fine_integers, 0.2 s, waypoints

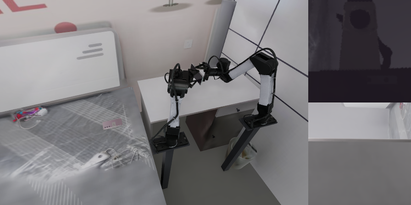R 389 0 372, 26 96 0, 1 -1 -100, 76. L 341 18 373, 27 -96 -2, 2 -1 100, 76. Camera -480 538 1061, 68 -18 -71, -26 -97 0
38881,49,37195,-15656,2026,-2157,7568,34149,1804,37310,15744,2271,1994,7650

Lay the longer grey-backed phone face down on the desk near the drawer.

38781,-33,37083,-15691,2059,-2092,3475,34122,1923,37309,15749,2279,1987,9180
